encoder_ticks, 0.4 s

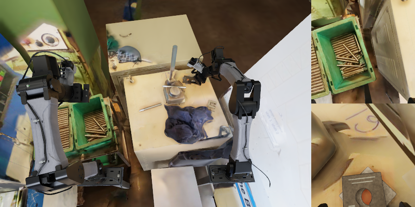R joints 3 138 114 -43 -39 -56, 537 -176 51, 26 65 -72, 92 -40 -3, 71. L joints 12 78 100 -85 7 11, 276 353 303, 45 -1 -89, -1 -100 1, 92. Camera -89 45 908, 46 0 -89, -2 -100 -1
2082,3623,3340,1559,1606,1414,71,2189,2931,3182,1078,2131,2175,92

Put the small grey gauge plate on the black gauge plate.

2106,3407,3051,1755,1782,1673,66,2189,2931,3182,1078,2131,2175,92
